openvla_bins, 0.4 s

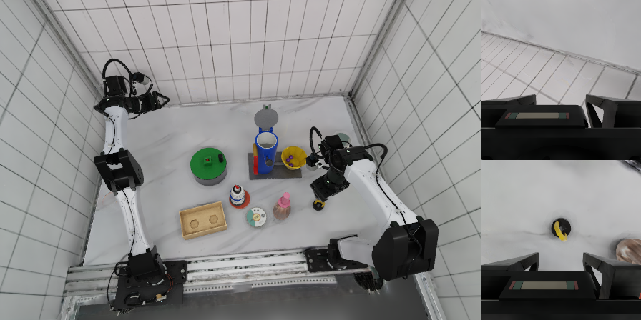R 288 111 870, 3 47 88, -87 45 -21, 59. L -321 -239 1037, 59 -27 76, -78 5 62, 66. Camera 933, -2 -50 -86

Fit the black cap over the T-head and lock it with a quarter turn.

132 143 140 120 130 129 158 128 128 128 128 128 128 177
